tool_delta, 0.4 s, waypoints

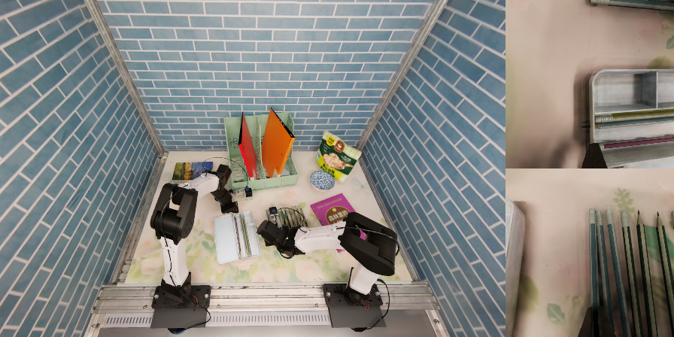R 95 867 369, -12 78 61, 98 -1 20, 5. L -64 846 450, 42 90 -9, 21 -19 -96, 0. Camera 885, 1 77 64, 100 -1 0

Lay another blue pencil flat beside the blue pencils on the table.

R499498500501499500495 L493500503501496500500
